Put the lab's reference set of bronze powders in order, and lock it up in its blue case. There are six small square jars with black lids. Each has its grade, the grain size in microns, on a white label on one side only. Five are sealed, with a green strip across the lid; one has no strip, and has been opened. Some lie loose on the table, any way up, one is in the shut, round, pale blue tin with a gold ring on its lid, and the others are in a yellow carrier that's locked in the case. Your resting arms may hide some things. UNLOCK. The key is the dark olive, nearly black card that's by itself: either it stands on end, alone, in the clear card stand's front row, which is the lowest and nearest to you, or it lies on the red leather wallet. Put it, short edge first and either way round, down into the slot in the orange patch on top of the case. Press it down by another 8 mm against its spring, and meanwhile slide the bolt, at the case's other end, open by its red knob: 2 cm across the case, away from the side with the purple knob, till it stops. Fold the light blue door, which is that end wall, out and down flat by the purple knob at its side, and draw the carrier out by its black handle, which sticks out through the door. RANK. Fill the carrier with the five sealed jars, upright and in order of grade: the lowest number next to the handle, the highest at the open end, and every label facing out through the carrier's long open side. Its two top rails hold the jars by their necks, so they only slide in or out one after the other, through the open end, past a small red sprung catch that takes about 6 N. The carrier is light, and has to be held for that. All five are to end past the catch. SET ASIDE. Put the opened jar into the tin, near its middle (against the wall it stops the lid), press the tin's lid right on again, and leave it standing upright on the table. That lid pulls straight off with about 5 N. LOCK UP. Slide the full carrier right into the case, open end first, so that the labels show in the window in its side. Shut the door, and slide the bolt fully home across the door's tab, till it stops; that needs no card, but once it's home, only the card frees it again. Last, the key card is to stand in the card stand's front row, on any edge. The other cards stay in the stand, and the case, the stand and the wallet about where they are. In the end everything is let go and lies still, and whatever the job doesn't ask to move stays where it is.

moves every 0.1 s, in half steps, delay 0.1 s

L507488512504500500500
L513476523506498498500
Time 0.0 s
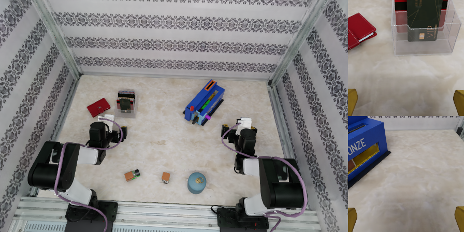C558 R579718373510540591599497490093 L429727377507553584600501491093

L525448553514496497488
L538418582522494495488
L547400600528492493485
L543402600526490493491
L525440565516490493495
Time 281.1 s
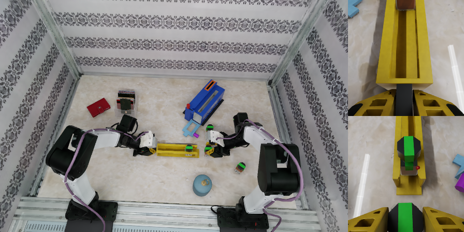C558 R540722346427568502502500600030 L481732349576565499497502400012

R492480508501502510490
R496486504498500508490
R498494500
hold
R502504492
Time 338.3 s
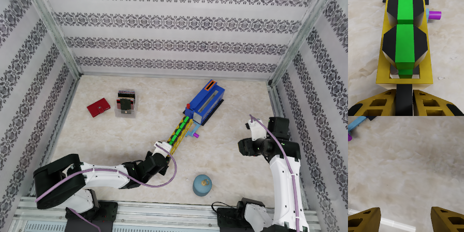C558 R578696340488587549597501523046 L494723339542558569585500448012

L481550481490504507490
L481548483490504509490
L479550481490504509490
L479552481489504511490
L489550481489504511490
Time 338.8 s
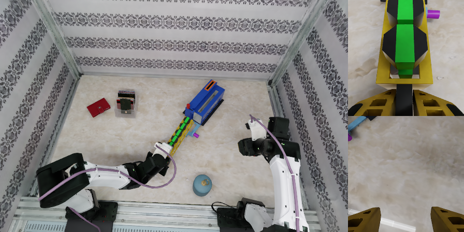C558 R578696340488587549597501523046 L494724339543558569585499447012

L503540484490502509490
L517524487494502504490
L526512491
L536502498
L542494506
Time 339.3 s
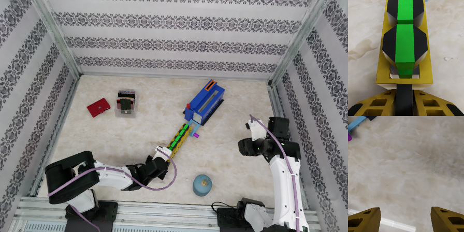C558 R578696340488587549597501523046 L493732337540564565584502446012

L539496514
L531498516
L525498515
L523500515
L523502515
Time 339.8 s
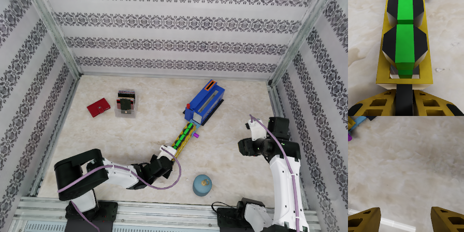C558 R578696340488587549597501523046 L498732339542563566584501446012

L523502517500500498490
L519504513
L514504509
L512504503
L510504501
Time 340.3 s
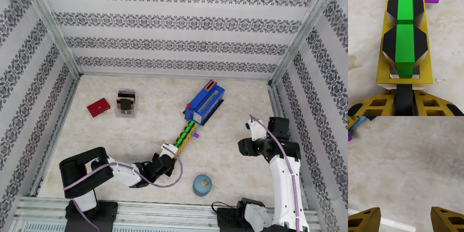C558 R578696340488587549597501523046 L500732341542561567585499447012

L510504501
L510504501
L510504501
L508504500
L504504496
L502504494
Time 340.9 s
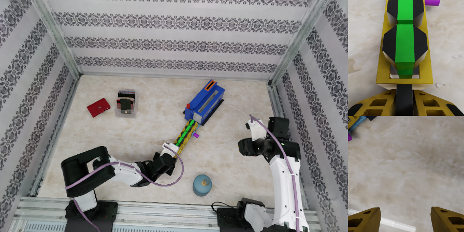C558 R578696340488587549597501523046 L501732342542561567585499447012

L500504496
L500504496
L500504496
L498504496
L498504496
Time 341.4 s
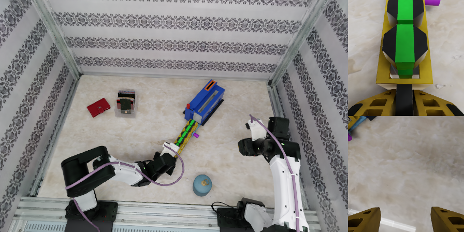C558 R578696340488587549597501523046 L501732342542561567585500447012

L502502500
L504502506
L506502508
L509502512
L511502513
L509502512
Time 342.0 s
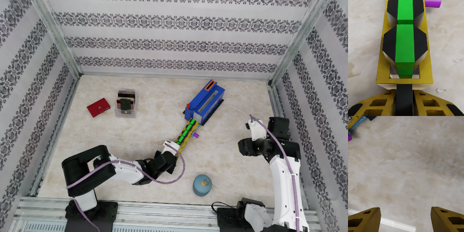C558 R578696340488587549597501523046 L502732344542562567585499447012

L509504512
L509504512
L509502512
L509502512
L509502512
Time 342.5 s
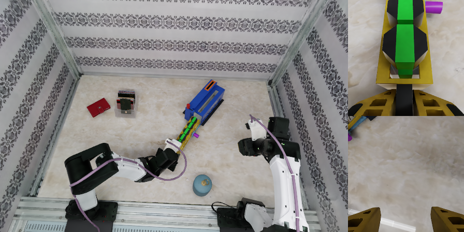C558 R578696340488587549597501523046 L504732347542562567585499447012

L507502512
L507500512498502504490
L505498514
L505498512
L505498512496502504490
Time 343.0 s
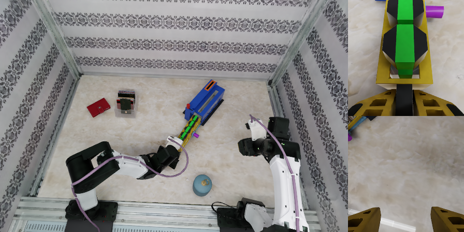C558 R578696340488587549597501523046 L505732349541563566585500447012

L505496514496502504490
L505496514
L504498508
L502500504
hold
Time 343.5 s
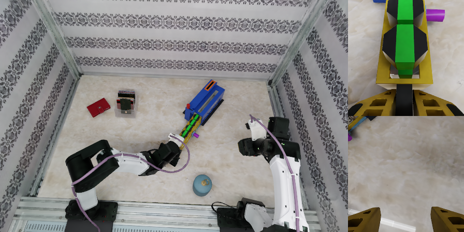C558 R578696340488587549597501523046 L506731351541565564584500446012

hold
L499500510498502500490
L499498518498504502490
L501498526498508502490
L502500530498508502490
L508500534498506502490
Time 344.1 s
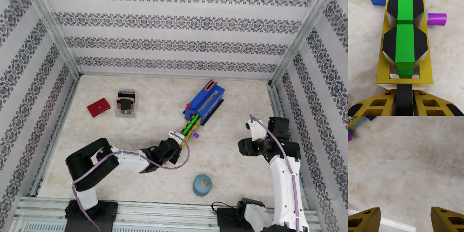C558 R578696340488587549597501523046 L506730353543566562582500443012

L514500537498506502490
L518500539
L518500535
L514500529
L511502523500502502490
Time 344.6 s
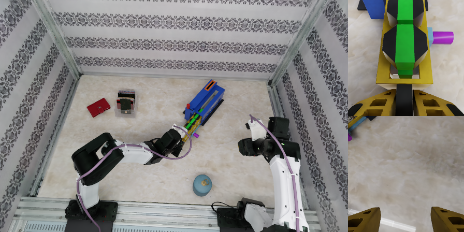C558 R578696340488587549597501523046 L510730361544566560581500441012

L507502520
L507502518
L507502516
L507502516
L507502516
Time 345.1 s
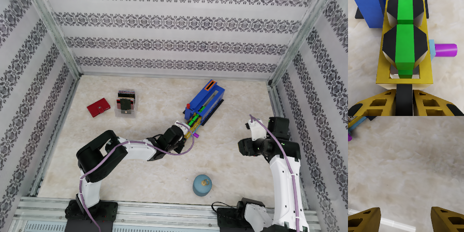C558 R578696340488587549597501523046 L512730365545566560580501440012

L505502512
L500502506
L498502502
L496502502
L496502502
L496502502
L496502502
L498502502
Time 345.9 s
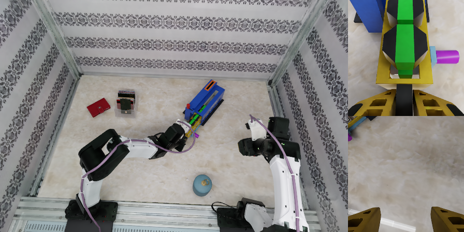C558 R578696340488587549597501523046 L514730366545566560580500440012

L496504500
L496502500
L498504500
L496504500
L498504500
L498504500
L498504500
L498502500
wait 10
L498502500500500500514
L498502500500500500511
L498502500500500500509
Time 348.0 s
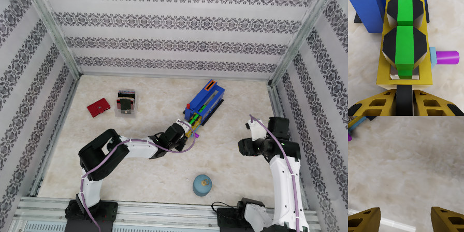C558 R578696340488587549597501523046 L514730367545566560580500440018

L494512494
L492514492
L492514492
L485508487500500502500
L481502479504500498500
L475496473508500496500
L472490465508502496500
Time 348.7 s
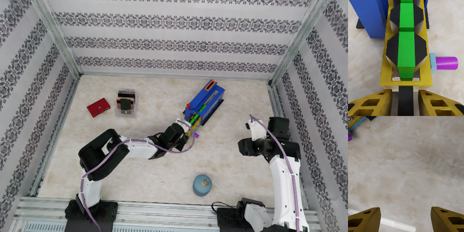C558 R578696340488587549597501523046 L513729367546564562580500440023

L479482473508502496500
L489480483506502496500
L493488486
L491496482
L489502481
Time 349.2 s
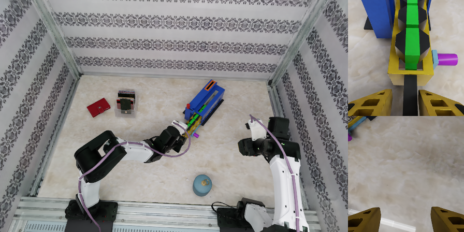C558 R578696340488587549597501523046 L511727366548559565581499441023

L489504479496502506500
L491504482498502504500
L495504486
L495510488496502506478
L498508492496502504478
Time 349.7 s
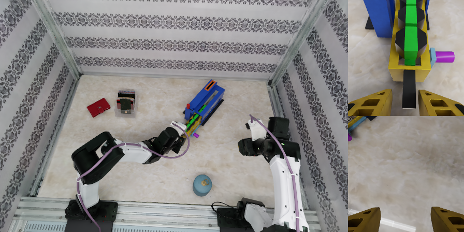C558 R578696340488587549597501523046 L511726364549558565580499441017

L496508496496500504489
L494508498496500504489
L494508498496500504489
L507508512
L517508527
L532506546
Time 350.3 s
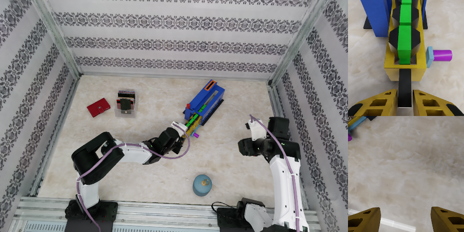C558 R578696340488587549597501523046 L511726364548559565580500440012

L549508562
L558508575
L558506579
L543508560
L539508552
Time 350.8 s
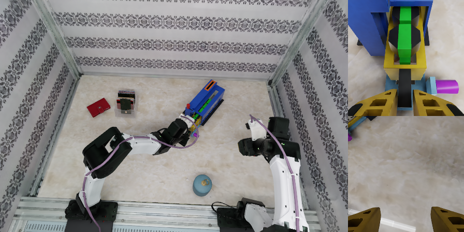C558 R578696340488587549597501523046 L519726373547562564580501440012

L537508550
L539506552
L537508550
L532508544
L530508542504502496490
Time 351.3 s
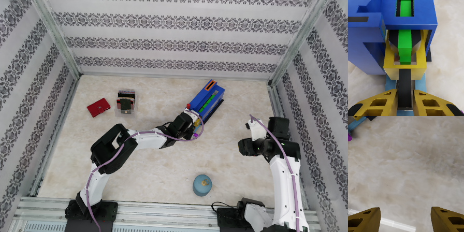C558 R578696340488587549597501523046 L524726380546562563580501440012

L528508539504502494490
L524508533504502494490
L524508533504502494490
L524508535504502494490
L526508537504502494490
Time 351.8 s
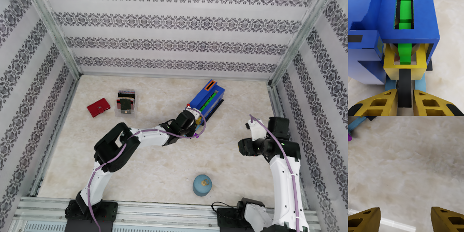C558 R578696340488587549597501523046 L526726382546562563580501440012

L526508537504502494490
L522508533504502494490
L519508527504502494490
L517508523504502494490
L515508523504502494490
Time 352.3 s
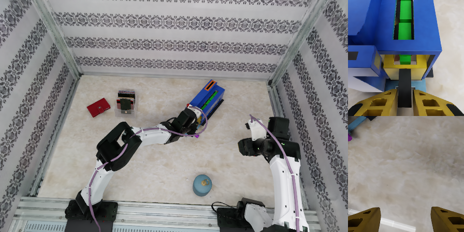C558 R578696340488587549597501523046 L527726384546562563580501440012

L515508523504502494490
L515508523504502494490
L513508521504502494490
L511508513
L509508512
L509508512
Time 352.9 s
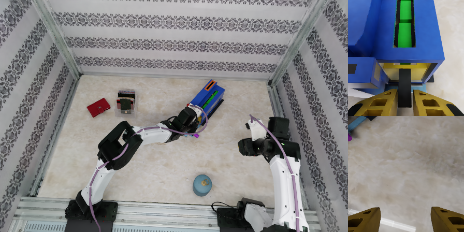C558 R578696340488587549597501523046 L528726386547562563580500440012

L507506510
L506506508
L506506508
R484510509504494502500 L506506508502500498514
R471520518508486504500 L506506508502500498510
R438544535516470509500 L506506508502500498509
R410562549521454515500 L502500506
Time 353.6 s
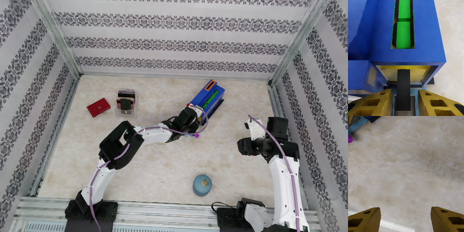C558 R576697341486585550597501525046 L529728386547562563580500440022

R393570562527444519495 L502490506
R390564574533440518495 L502488506
R386558580539438520494 L494480494
R384552582543438520500 L485470485
R382548582545436522500 L465444472506504494500
